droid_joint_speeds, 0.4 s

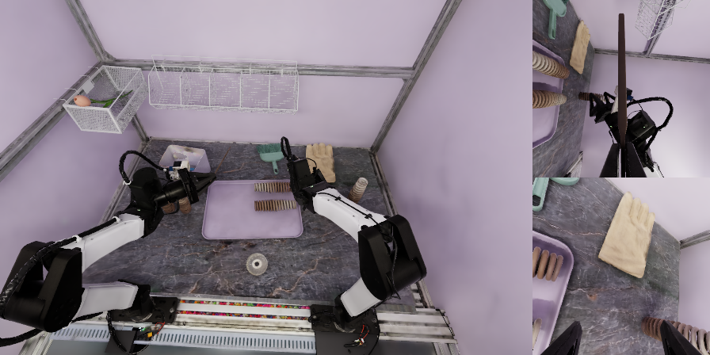R joints 26 92 60 -17 34 -16, 411 -214 146, 72 -28 -64, 21 -79 58, 69. L joints -10 74 33 36 46 -90, 338 122 243, 55 -83 -7, 11 -2 99, 5. Camera -107 -62 824, 62 1 -79, 4 -100 1

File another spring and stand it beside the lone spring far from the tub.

[-0.28, 0.36, 0.49, -0.63, -1.25, -1.16, 0.24, 0.00, 0.00, 0.00, 0.00, 0.00, 0.00, 1.00]
